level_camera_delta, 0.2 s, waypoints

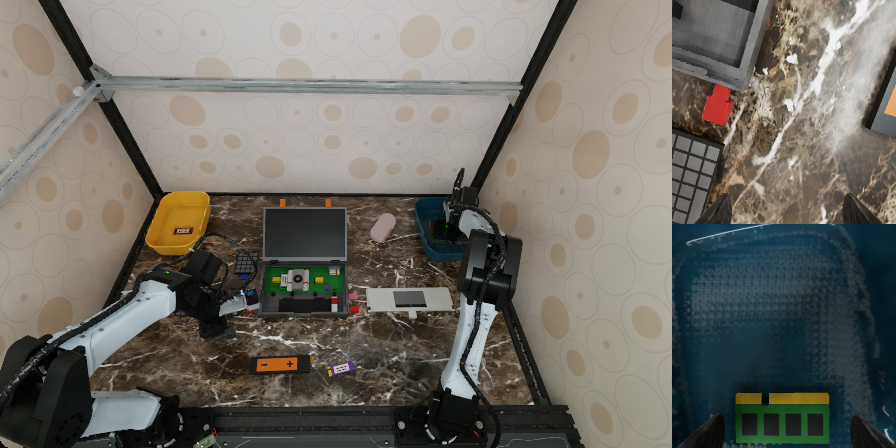R 374 847 671, 4 89 45, 100 0 -9, 75. L -249 797 342, 28 96 9, 34 -1 -94, 63. Camera 875, 2 76 65, 100 -2 0

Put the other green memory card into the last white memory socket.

R499512494497500500501 L490502497499498505499
